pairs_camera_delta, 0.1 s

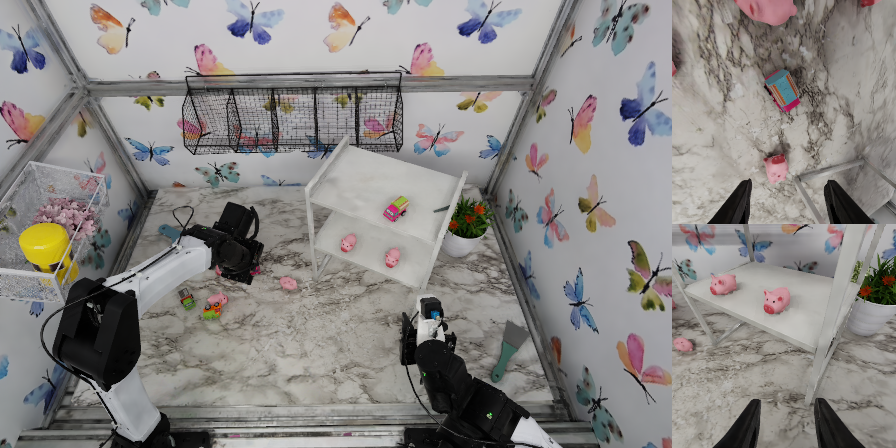R 164 193 758, -11 -51 86, 99 -9 7, 37. L -210 106 933, 14 28 95, 27 -93 24, 51. Camera 893, 0 -63 -77

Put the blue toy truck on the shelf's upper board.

R: position x=+0 y=+0 z=+0 rotation rx=-0.1 ry=+0.0 rz=+0.1 | L: position x=-19 y=+1 z=+8 rotation rx=-10.0 ry=-0.9 rz=-11.4 grip=+1
